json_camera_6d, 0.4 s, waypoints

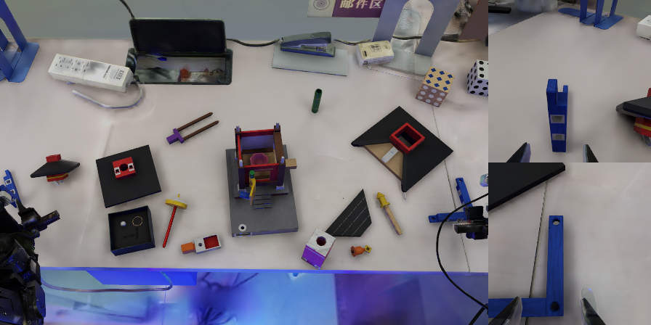R 456 92 874, -4 -25 97, 100 -7 2, 39. L -450 88 864, -46 -60 65, 87 -44 22, 37. Camera 862, -1 -48 -88
{"right": {"position": [0.456, 0.092, 0.874], "rotation": [-0.067, -0.966, -0.251, 0.997, -0.075, 0.021], "gripper": 0.039}, "left": {"position": [-0.450, 0.088, 0.864], "rotation": [-0.155, -0.670, -0.726, 0.872, -0.438, 0.218], "gripper": 0.037}}

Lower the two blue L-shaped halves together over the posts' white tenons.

{"right": {"position": [0.456, 0.092, 0.874], "rotation": [-0.069, -0.965, -0.252, 0.997, -0.077, 0.021], "gripper": 0.039}, "left": {"position": [-0.453, 0.085, 0.861], "rotation": [-0.155, -0.659, -0.736, 0.867, -0.448, 0.218], "gripper": 0.038}}
